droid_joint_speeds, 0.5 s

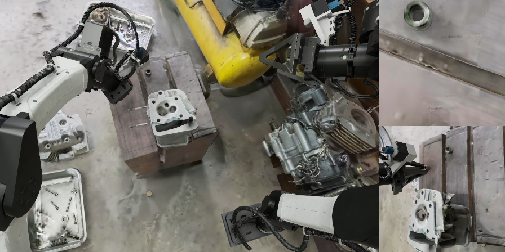R joints -30 83 83 -78 -50 -15, 297 -295 586, 50 59 -64, 3 -74 -67, 93. L joints -27 127 93 -34 16 37, 430 1 350, 20 -41 -89, -92 -39 -3, 13. Camera 63 11 1022, 30 -21 -93, -26 -96 13

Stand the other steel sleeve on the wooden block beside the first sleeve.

[0.00, 0.00, 0.00, 0.00, 0.00, 0.00, 0.00, 0.00, 0.00, 0.00, 0.00, -0.01, -0.01, 1.00]
